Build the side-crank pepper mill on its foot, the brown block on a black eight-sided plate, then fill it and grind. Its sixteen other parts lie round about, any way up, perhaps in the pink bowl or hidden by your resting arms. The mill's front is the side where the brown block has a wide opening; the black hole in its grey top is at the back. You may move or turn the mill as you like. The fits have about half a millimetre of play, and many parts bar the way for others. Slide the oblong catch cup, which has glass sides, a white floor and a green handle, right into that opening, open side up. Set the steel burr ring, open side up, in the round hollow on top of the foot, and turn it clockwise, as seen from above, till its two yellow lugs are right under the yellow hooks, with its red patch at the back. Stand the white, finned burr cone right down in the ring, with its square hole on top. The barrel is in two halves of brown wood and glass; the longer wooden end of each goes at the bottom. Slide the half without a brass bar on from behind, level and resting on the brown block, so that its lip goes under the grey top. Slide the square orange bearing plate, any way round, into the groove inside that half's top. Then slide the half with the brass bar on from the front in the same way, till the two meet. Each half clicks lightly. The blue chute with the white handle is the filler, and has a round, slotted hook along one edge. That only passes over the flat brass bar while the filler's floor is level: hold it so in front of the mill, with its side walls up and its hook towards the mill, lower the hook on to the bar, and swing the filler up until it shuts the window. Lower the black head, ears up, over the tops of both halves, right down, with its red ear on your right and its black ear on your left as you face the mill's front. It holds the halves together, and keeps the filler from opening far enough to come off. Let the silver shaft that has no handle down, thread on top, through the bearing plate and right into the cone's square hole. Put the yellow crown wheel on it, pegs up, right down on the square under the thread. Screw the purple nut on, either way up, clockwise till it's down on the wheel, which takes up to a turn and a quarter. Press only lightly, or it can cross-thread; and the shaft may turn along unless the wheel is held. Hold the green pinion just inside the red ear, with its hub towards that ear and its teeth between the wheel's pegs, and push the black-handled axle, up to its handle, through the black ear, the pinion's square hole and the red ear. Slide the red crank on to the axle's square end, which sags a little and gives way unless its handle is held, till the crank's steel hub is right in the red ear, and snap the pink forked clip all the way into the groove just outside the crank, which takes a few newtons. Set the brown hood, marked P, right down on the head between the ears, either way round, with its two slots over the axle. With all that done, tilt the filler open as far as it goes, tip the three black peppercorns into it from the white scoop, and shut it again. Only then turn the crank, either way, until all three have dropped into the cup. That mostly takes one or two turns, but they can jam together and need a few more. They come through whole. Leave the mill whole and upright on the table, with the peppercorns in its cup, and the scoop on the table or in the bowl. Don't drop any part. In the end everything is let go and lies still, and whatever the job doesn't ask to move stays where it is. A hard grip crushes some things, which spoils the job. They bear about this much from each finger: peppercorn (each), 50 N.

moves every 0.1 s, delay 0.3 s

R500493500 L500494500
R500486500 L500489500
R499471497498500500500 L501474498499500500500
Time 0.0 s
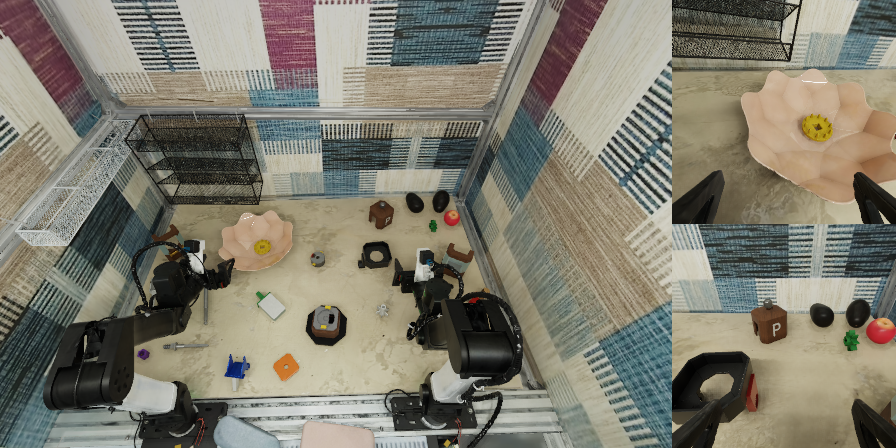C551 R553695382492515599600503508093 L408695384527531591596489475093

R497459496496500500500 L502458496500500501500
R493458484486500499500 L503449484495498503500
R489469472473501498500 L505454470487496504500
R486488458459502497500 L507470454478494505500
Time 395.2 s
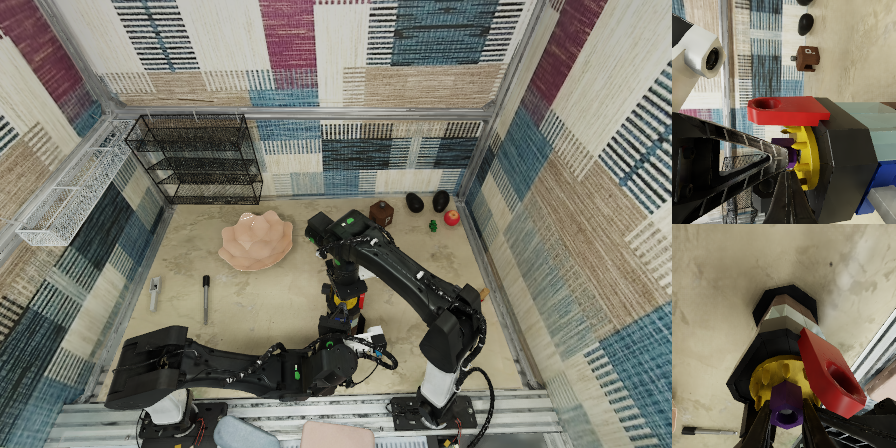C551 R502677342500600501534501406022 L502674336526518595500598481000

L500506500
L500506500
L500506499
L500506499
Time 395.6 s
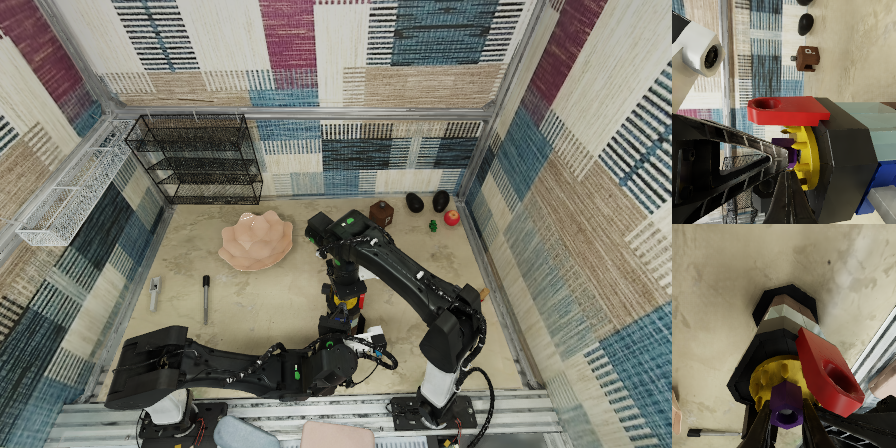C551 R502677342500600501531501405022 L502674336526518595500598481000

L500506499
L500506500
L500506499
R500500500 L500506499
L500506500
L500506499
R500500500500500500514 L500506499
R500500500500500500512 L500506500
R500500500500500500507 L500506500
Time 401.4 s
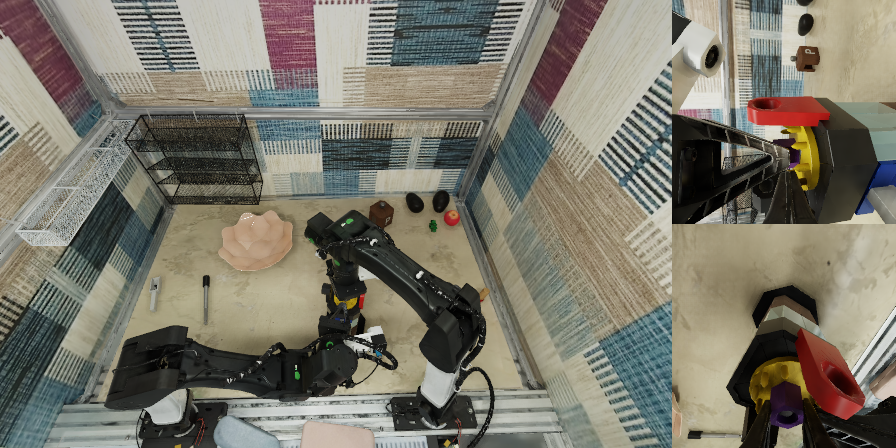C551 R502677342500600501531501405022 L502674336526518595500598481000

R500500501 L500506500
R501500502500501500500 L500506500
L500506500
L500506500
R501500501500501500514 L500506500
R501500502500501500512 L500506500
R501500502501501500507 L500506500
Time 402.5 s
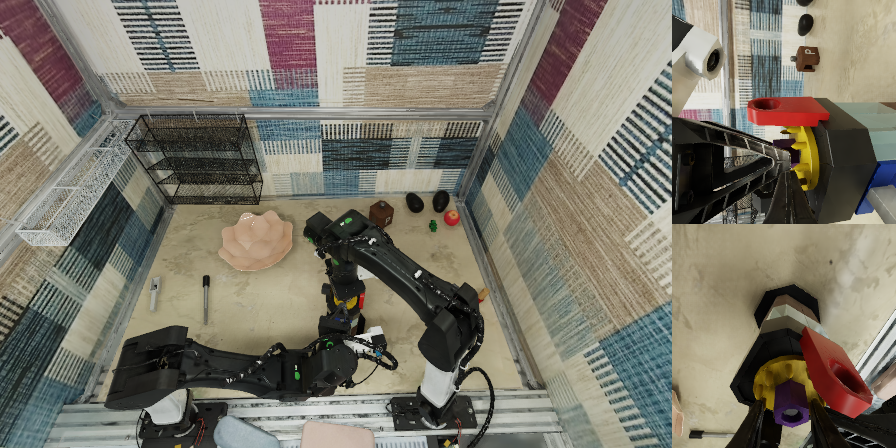C551 R501677343500600501530501405034 L502674336526518595500598481000

R501501497500482500500 L500506500
R501501497500463499500 L500506500
R501501497501446499500 L500506500
R501501497501432499500 L500506500
R501501497501423499500 L500506500
R501500499501433499500 L499506500
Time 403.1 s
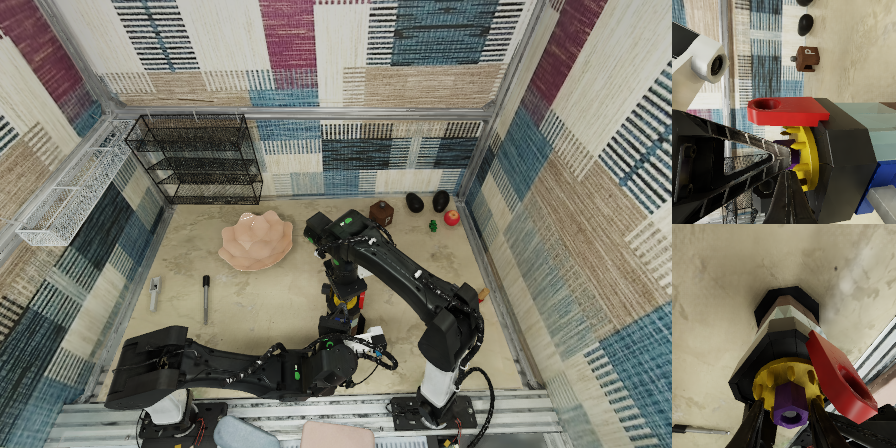C551 R502677342500600501546501411034 L502674336526518595500598481000

R501499500502446500500 L499506500
R501498501502465500500 L499506500
R501498501502478500500 L499506500
R501498501502487501500 L499506500
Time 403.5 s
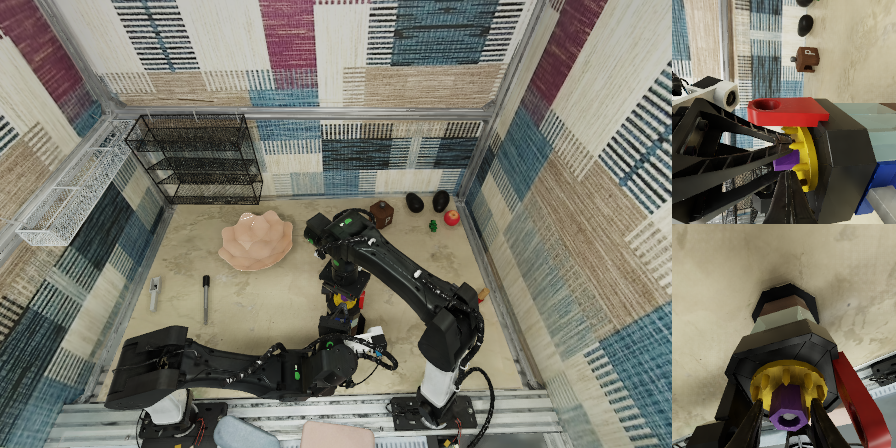C551 R502678341500600500589500455034 L502674336526518595500598481000

R501499502502492501500 L499506500
R500498502502495501500 L499506500
R500498502502496501500 L499506500
R500498502502498501500 L499506500
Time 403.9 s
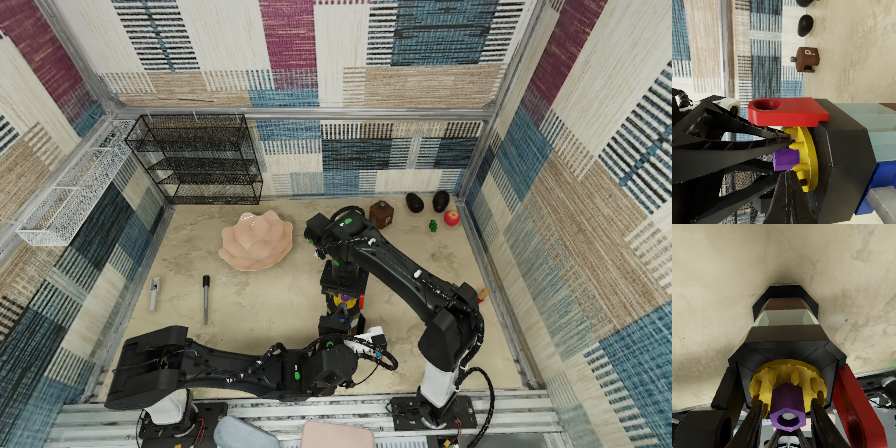C551 R502678341500600499597500475034 L502674336526518595500598481000

R500498502 L499506500
R500498502 L499506500
R500498502 L499506500
R499498502 L499506500
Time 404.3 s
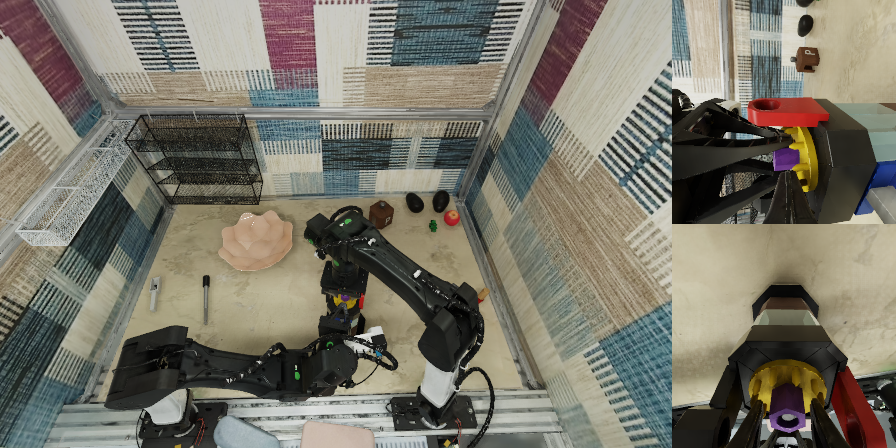C551 R502678341500600499598499479034 L502674336526518595500598481000

R500499502 L499506500
L499506500
L499506500
L499506500
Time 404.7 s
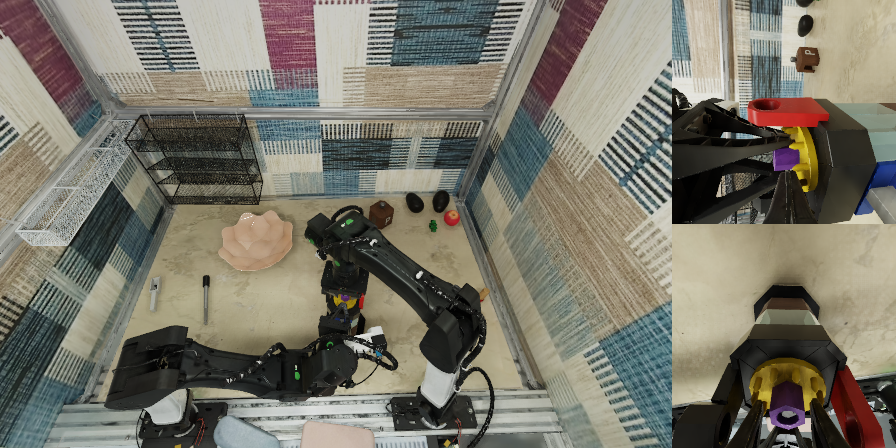C551 R502678341499600500598501479034 L502674336526518595500598481000

L499506500
R500500500500500499495 L499506500
R500500500500500500495 L499506500
R500500501500506500495 L499506500
R500500501500511500495 L499506500
R500501500500525500495 L499506500
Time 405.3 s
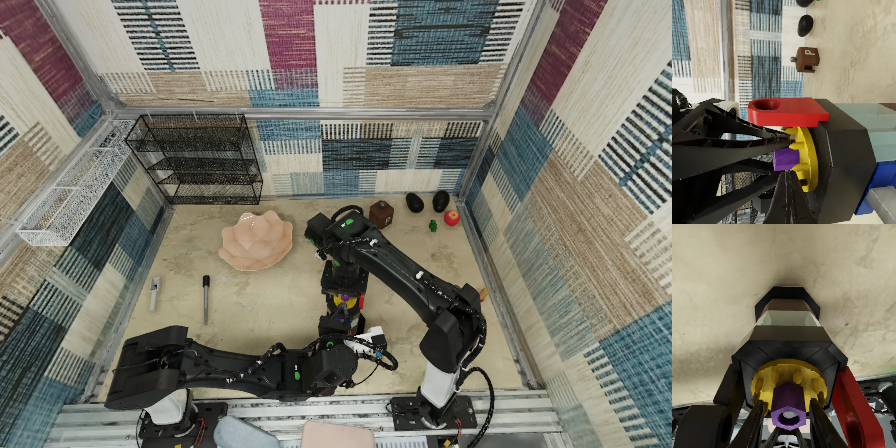C551 R502678341499600501598501479030 L502674336526518595500598481000

R499501500499538500495 L499506500
R499501500499551501495 L499506500
R499502501499559501495 L499506500
R499502501499560501495 L499506500
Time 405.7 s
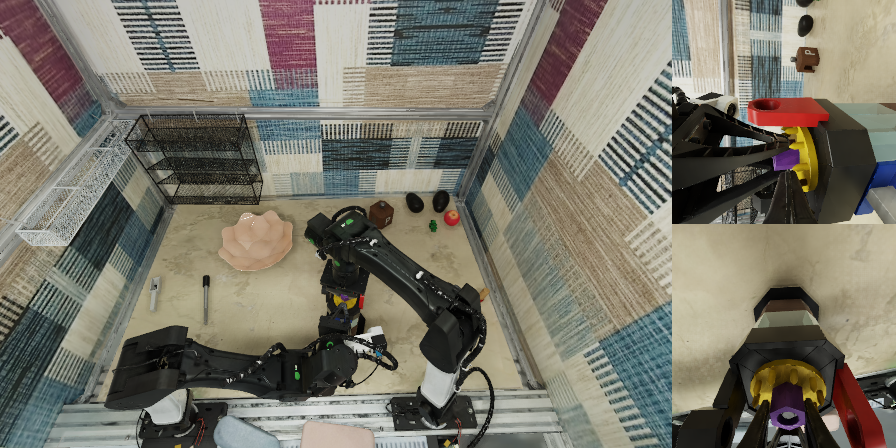C551 R502678341500600501593501463023 L502674336526518595500598481000

R499502501499559501495 L499506500
R499501500499549501508 L499506500
R498501500499539501500 L499506500
R499501500499525501500 L499506500
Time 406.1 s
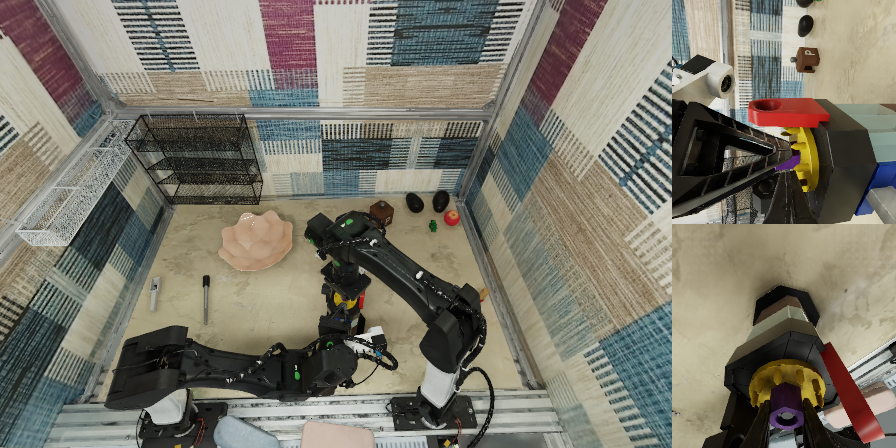C551 R502678342500600501561501421022 L502674336526518595500598481000

R499501500499516500500 L499506499499500503500
R499501500499509500500 L499506499499500503500
R499501499499505500500 L499506499499500503500
R499501500499504500500 L499506499499500503500
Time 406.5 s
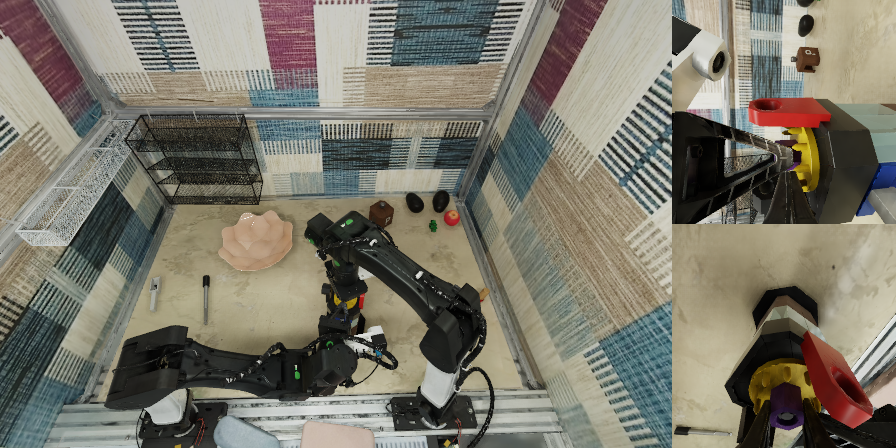C551 R502678342500600501537501407022 L502674337526518595501598481000

L499506499499500503500
L499506499499500503500
L499506499499501503500
L499506499499501503500
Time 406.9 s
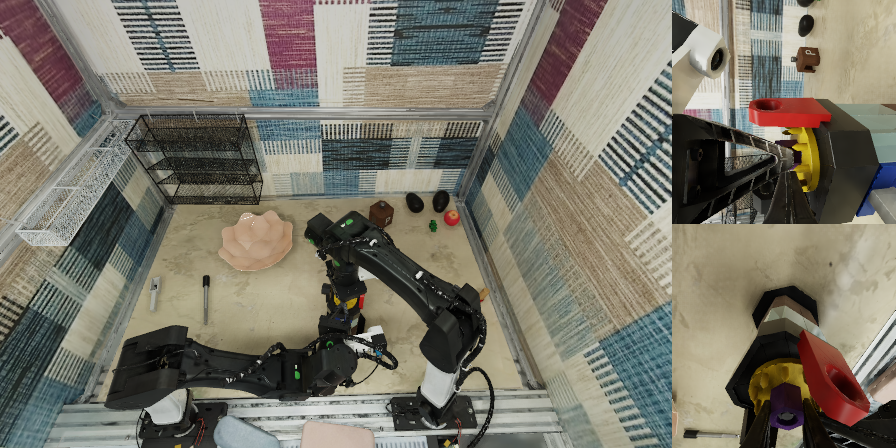C551 R502678342500600501532501405022 L502674337526518595501598481000

L499506499499500503500
L499506499499500503500
L499506499499501503500
L499506499499501503500
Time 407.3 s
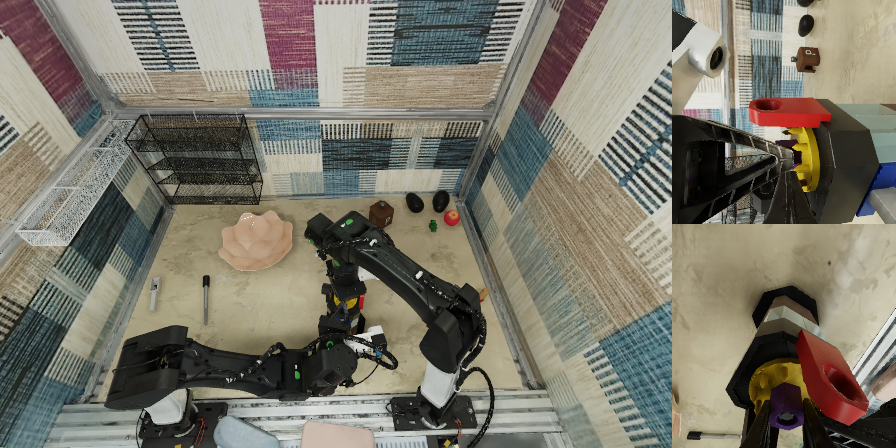C551 R502678342500600501531501405022 L502674337526518595501598481000

L499506499499501503500
R500500500 L499506499499501503500
L499506499499501503500
L499506499499501503500
R499500500500500500514 L499506499499501503500
R500500500500500500512 L499506499499501503500
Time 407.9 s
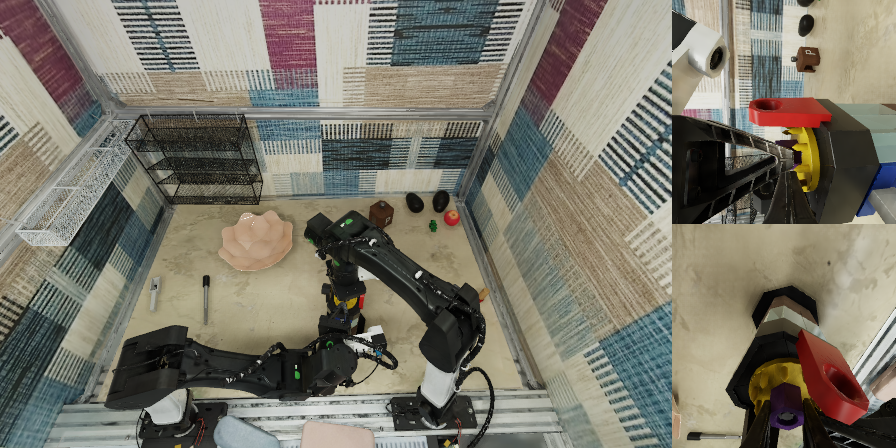C551 R502678342501600501531501405022 L502674337526518595501598481000

R500500500500500500506 L499506499499500503500
R502501499 L498497501
R502501499 L498497502
R502500499 L498496502
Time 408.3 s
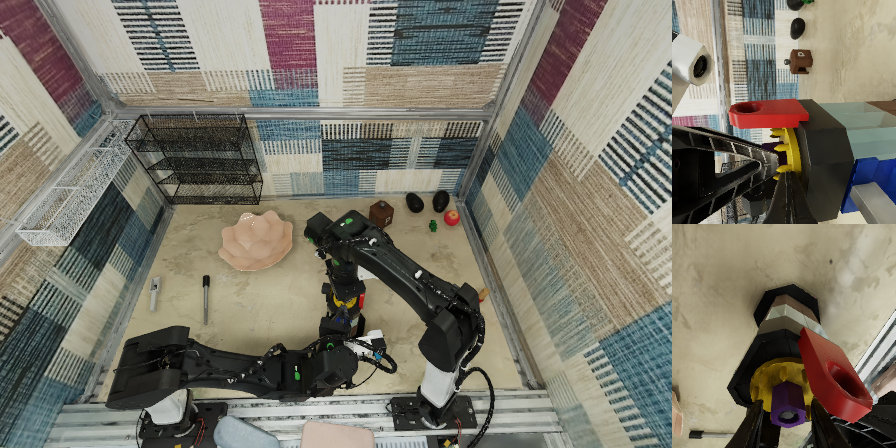C551 R501678343500600501531501405034 L503677336528520594496598480000

R502500499500491499500 L498496502
R502500498500483499500 L498497502
R502500498501464499500 L498497502
R502500498501448499500 L498497502
R502500498501433499500 L498497501
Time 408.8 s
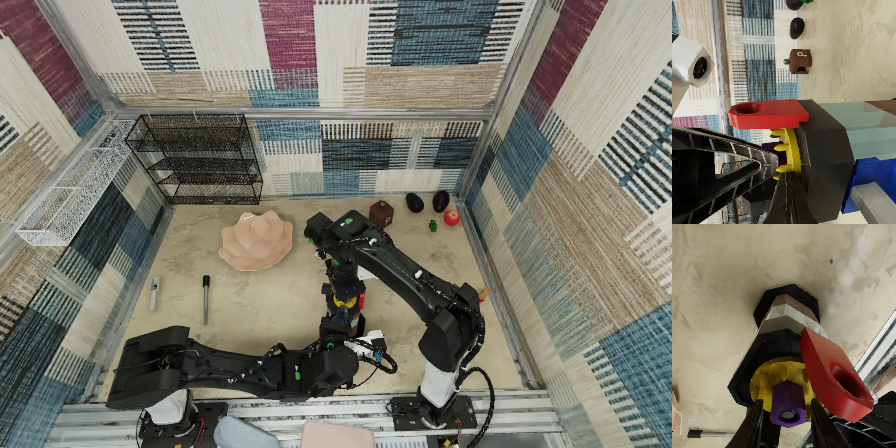C551 R501678343500600501533501406034 L503677336527521594496598480000

R502500498501425499500 L498498501
R502500498501434499500 L498498501
R502500497501446499500 L498498501
R502500497500465499500 L499498501
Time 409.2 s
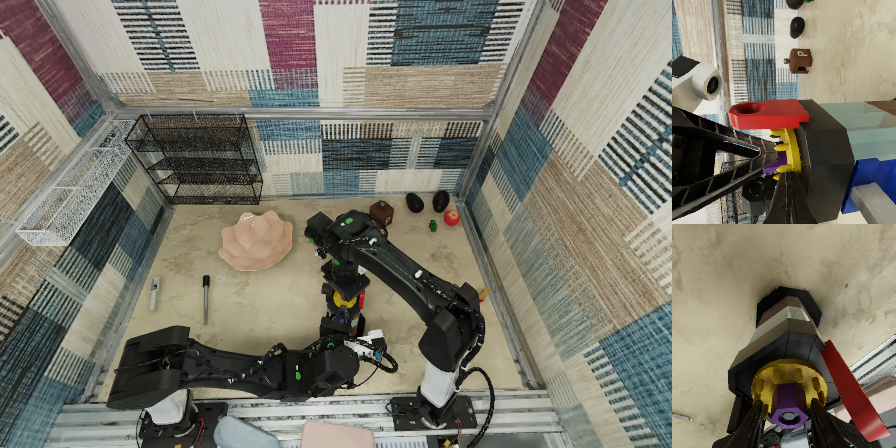C551 R502678342500600501571501430034 L503677336527521594496598480000

R502500498500479499500 L499498501
R502499498500489500500 L499498501
R501499498500494500500 L499498501
R501499498500496500500 L500498501
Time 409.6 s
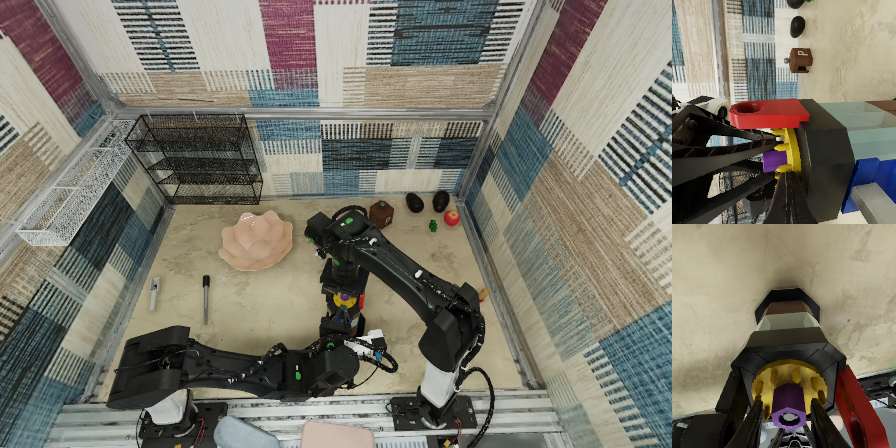C551 R502678342499600501596501471034 L502676336527521594496598480000

L500498500
L500498500
hold
hold
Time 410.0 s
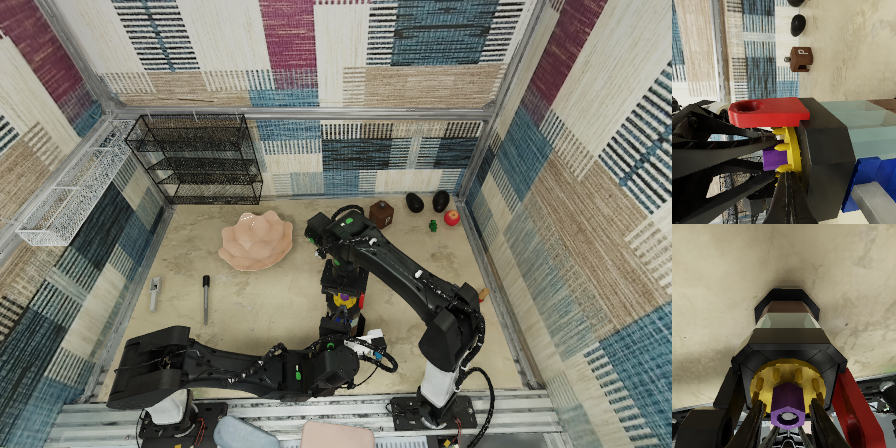C551 R502678342499600501597501477034 L502676336526520594496598480000

hold
hold
hold
hold
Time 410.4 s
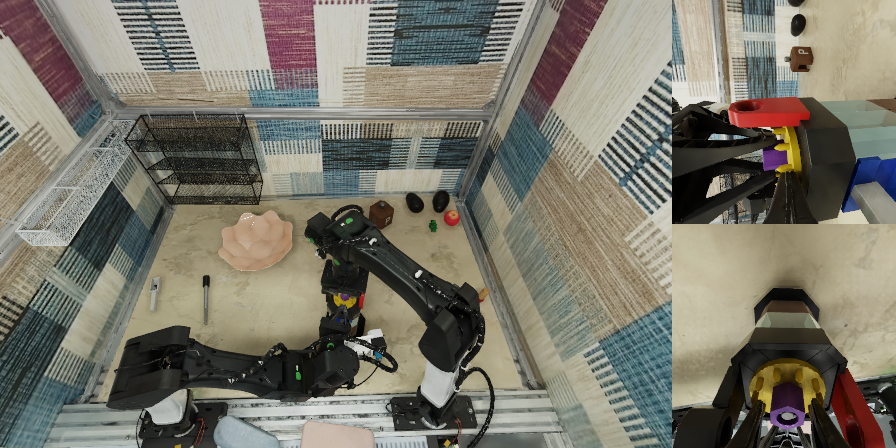C551 R502678341500600500598500479034 L502676336526520594496598480000

hold
R500499500501500500495
R500499500501500500495
R500500500500506500495
R500501500500512500495
R500501501500526500495
R499501501500538501495
R499501501500550501495
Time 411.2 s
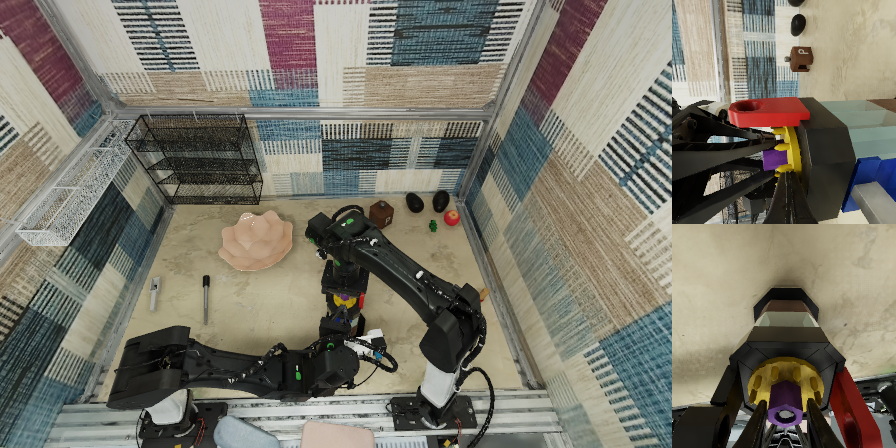C551 R502678341500600501597501476026 L502676336526520594496598480000

R499501501500559501495
R499501502500561501495
R499501501499560501495 L503499499
R499501501499549500508 L505499499499503498500
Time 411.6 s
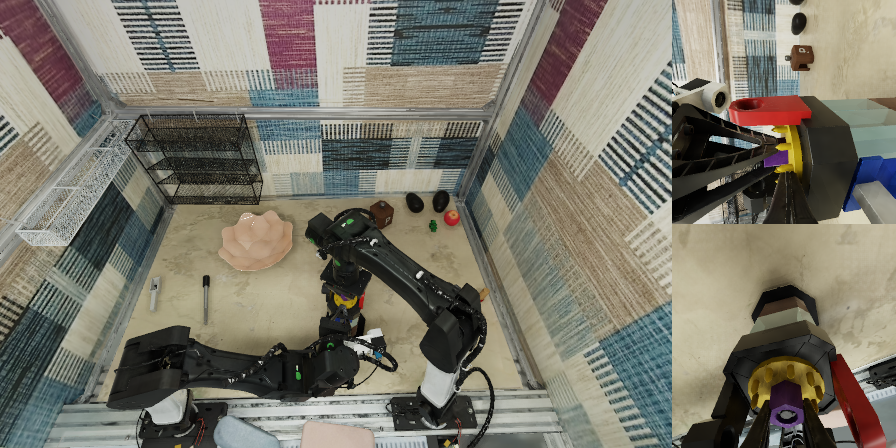C551 R502678341500600500584501446022 L502676336525520595496598480000

R499501501499540500500 L507499498499504497500
R499501501500526500500 L509499497498505497500
R499501500500516500500 L509499497498505497500
R498501500499510501500 L509499497498505497500
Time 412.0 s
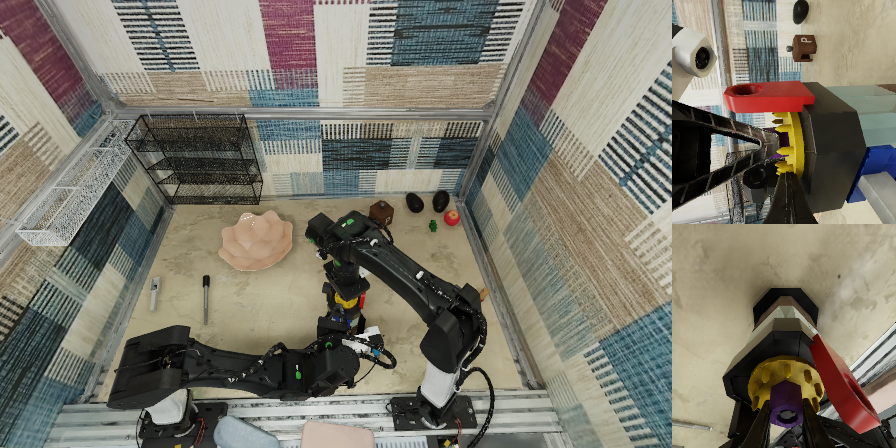C551 R502678342500600501548501412022 L500676337521519596495598482000

R498501500499506501500 L509499496498505497500
R498501500499505501500 L509499496498505497500
R498501500500504500500 L509499496498505497500
R498501500500503500500 L509499497499505497500
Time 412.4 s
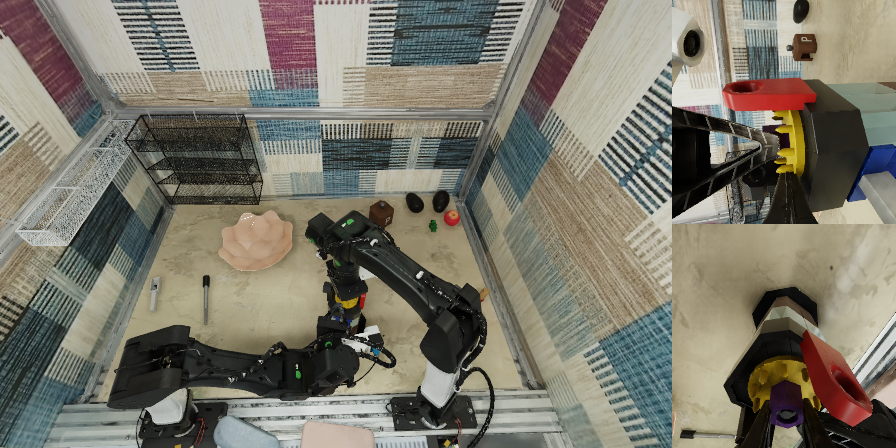C551 R503678342501600501535501406022 L500676337521519596495598482000

L509499497499505497500
L508499497499505497500
L508499497498505498500
L508499497498505499500
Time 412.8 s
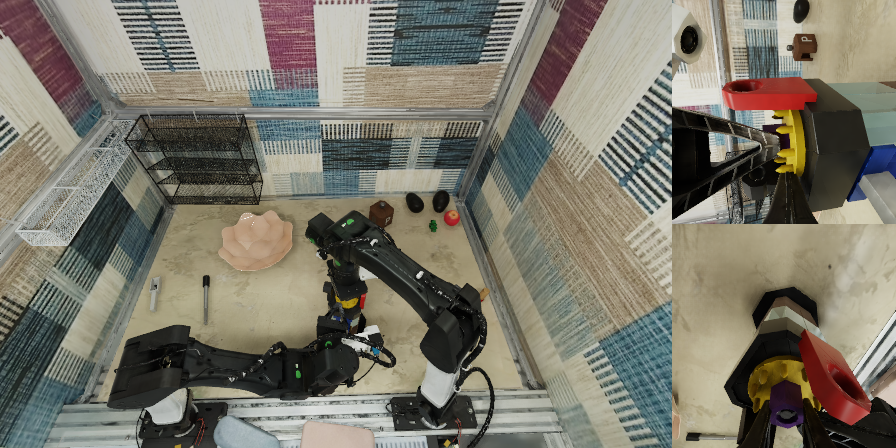C551 R503678342501600501531501405022 L499676338521519596496598482000

L508499497498505499500
L508499497498505499500
R499500500500500500490 L508499497498505499500
R500500500 L508499497498505499500
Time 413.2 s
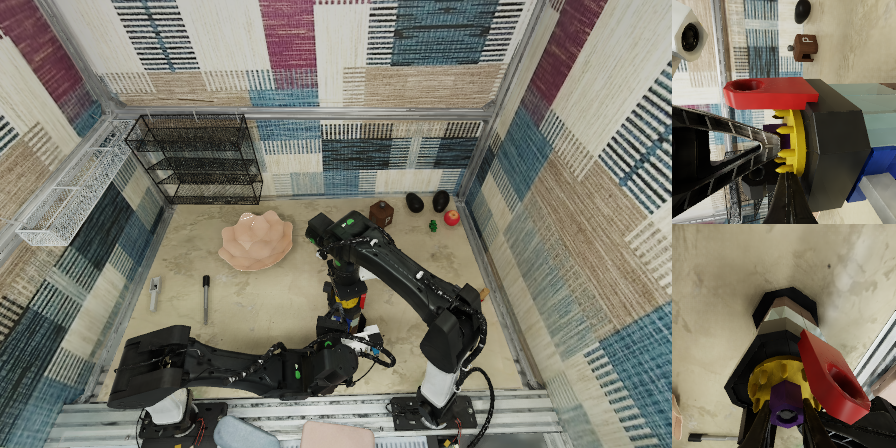C551 R503678342501600501530501405022 L499676338521518596497598482000

L509499497498505499500
L509499497498505499500
R500500500500500500514 L508499497498505499500
R500500500500500500513 L509499497498505499500
R500500500500500500509 L508499497499504499500
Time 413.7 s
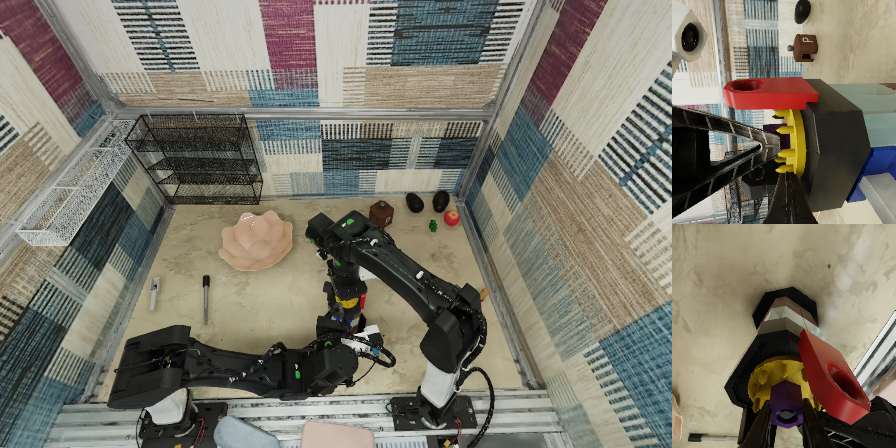C551 R503678343501600501530501405022 L499676338521518596497598482000

R502500501 L503499498
R502500501 L503499498
L503499499
R501496501501497500500 L501497499
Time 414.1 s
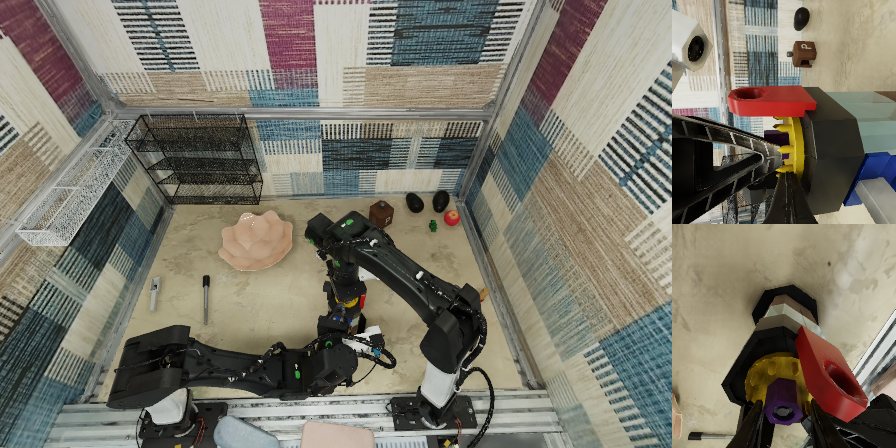C551 R502678342501600501530501405034 L501676337524519595498598481000

R501493501501494501500 L500495499500500501500
R501486500503487503500 L498491497501499502500
R501479500505482504500 L495488496501497502500
R501474501508478505500 L489485487502495502500
R502470501509477506500 L482483479503493501500
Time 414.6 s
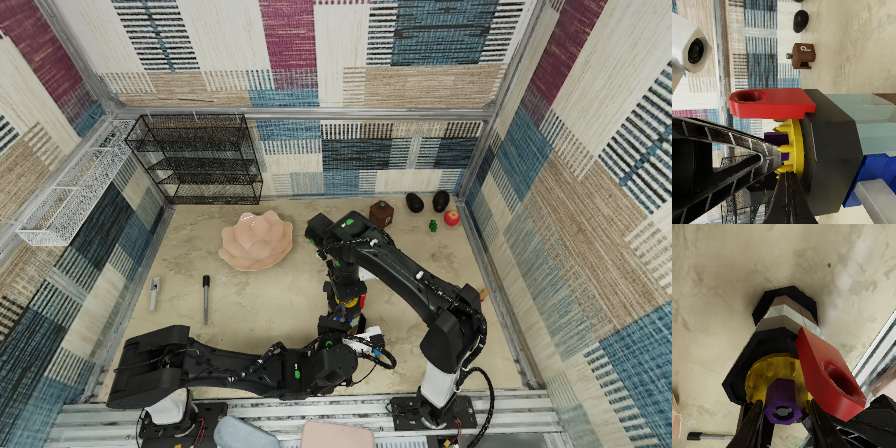C551 R502678342501600501532501405034 L502676337525520595498598480000

R503477500507482504500 L478482479504491500500
R503485500505488502500 L477480484505489499500
R504492500502492500500 L476480496507487499500
R503494500502495500500 L477481502508487499500
